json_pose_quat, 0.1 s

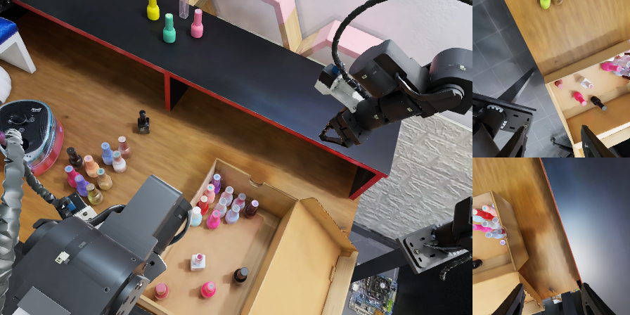R 277 -162 287, 35 17 -92, 44 -90 0, 57. L 129 289 299, 22 2 -98, 35 -94 6, 56. Camera 17 247 815, 41 -31 -86, -35 -92 17
{"right": {"position": [0.277, -0.162, 0.287], "rotation": [0.044, -0.955, -0.223, -0.191], "gripper": 0.057}, "left": {"position": [0.129, 0.289, 0.299], "rotation": [0.012, 0.978, 0.178, 0.110], "gripper": 0.056}}

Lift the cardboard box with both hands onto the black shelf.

{"right": {"position": [0.283, -0.120, 0.276], "rotation": [0.047, -0.949, -0.240, -0.201], "gripper": 0.054}, "left": {"position": [0.106, 0.275, 0.279], "rotation": [-0.003, 0.966, 0.245, 0.085], "gripper": 0.051}}
